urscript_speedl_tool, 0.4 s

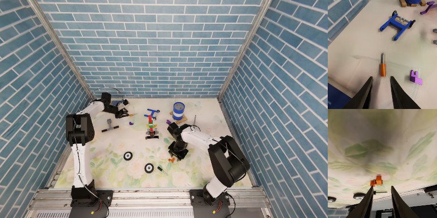R 77 763 250, -14 96 -23, 80 -2 -60, 37. L -279 760 587, 65 71 28, 39 1 -92, 36. Camera 801, 1 77 64, 100 -1 0

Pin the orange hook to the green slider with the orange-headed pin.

speedl(in_tool([0.004, 0.000, 0.026, 0.00, 0.01, 0.02]), a=5) # right
rq_move(153) # right
speedl(in_tool([-0.012, 0.001, 0.023, -0.01, 0.00, -0.01]), a=5) # left
rq_move(154) # left
